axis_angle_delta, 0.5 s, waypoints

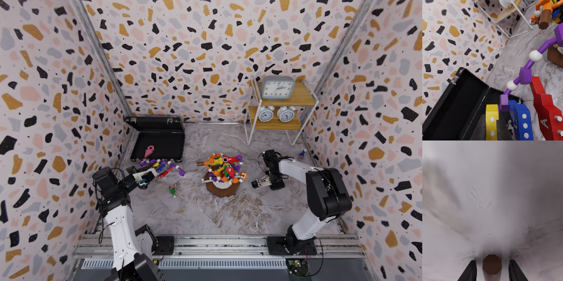R 277 -292 16, 6 -26 -96, 99 17 1, 30. L 256 290 238, 78 -60 -17, -52 -47 -71, 11. Camera -129 62 879, 64 -2 -77, 0 -100 2

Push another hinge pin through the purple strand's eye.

right position: 0.0 0.0 -0.1; rotation: 0.18 -0.98 -0.05 0.1; gripper: 0.0
left position: 0.0 0.0 0.0; rotation: -0.56 0.82 -0.10 0.1; gripper: 0.0
